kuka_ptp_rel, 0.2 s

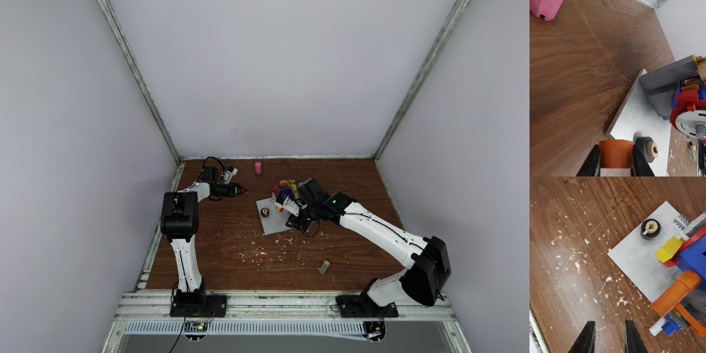R joints 41 85 73 -47 -13 -16, 252 -33 184, 22 48 -85, 87 -48 -5, 26. L joints 1 123 80 -17 58 2, 471 168 82, 28 -84 -46, -46 -54 71, 27. Camera -130 49 910, 64 2 -77, 0 -100 -2

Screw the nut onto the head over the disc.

R: PTP_REL {A1 -0.01, A2 0.02, A3 0.05, A4 -0.03, A5 -0.02, A6 0.00}
R: GRIP(26.0)
L: PTP_REL {A1 -1.52, A2 0.85, A3 1.23, A4 -6.40, A5 3.29, A6 2.76}
L: GRIP(13.8)
